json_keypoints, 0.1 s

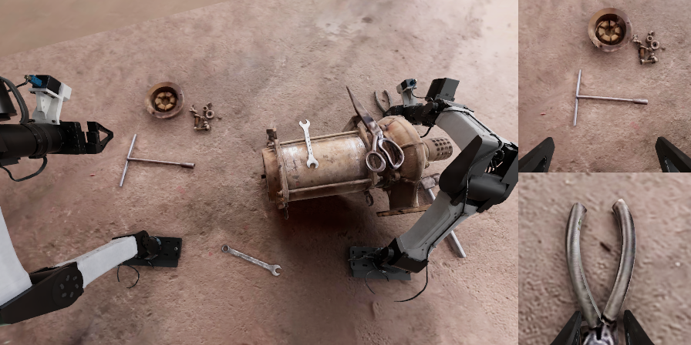R 529 -468 16, 48 17 -86, 21 -97 -7, 41. L 277 427 313, 48 0 -88, 0 -100 0, 95. Camera 82 3 774, 25 3 -97, 5 -100 -2
{"right": {"points": [471.5, -488.4, 118.8, 522.6, -438.3, 17.7, 535.8, -498.1, 13.4]}, "left": {"points": [219.4, 426.7, 418.2, 276.9, 369.9, 312.6, 276.7, 484.5, 313.0]}}

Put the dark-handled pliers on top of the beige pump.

{"right": {"points": [471.8, -488.3, 121.2, 527.5, -458.3, 18.8, 531.8, -477.8, 17.4]}, "left": {"points": [219.4, 426.6, 418.2, 276.8, 369.7, 312.6, 276.7, 484.3, 313.0]}}
